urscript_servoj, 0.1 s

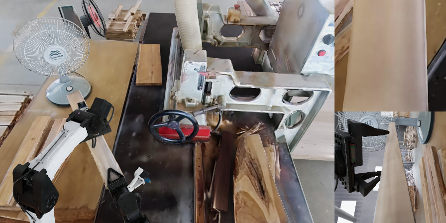R joints 35 67 9 60 0 89, 280 16 205, 82 57 3, 3 1 -100, 23. L joints -16 109 107 -65 -30 -44, 446 137 231, 47 39 -79, 57 -82 -6, 94. Camera -157 -225 1019, 68 5 -73, 7 -100 0
servoj([0.6096, 1.1741, 0.1584, 1.0437, 0.0025, 1.5613]) # right
rq_move(192) # right
servoj([-0.2864, 1.8940, 1.8609, -1.1268, -0.5316, -0.7729]) # left
rq_move(1) # left

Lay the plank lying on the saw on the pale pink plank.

servoj([0.6083, 1.1670, 0.1601, 1.1101, 0.0010, 1.5612]) # right
rq_move(255) # right
servoj([-0.2667, 1.8898, 1.8108, -1.0205, -0.5056, -0.7299]) # left
rq_move(0) # left
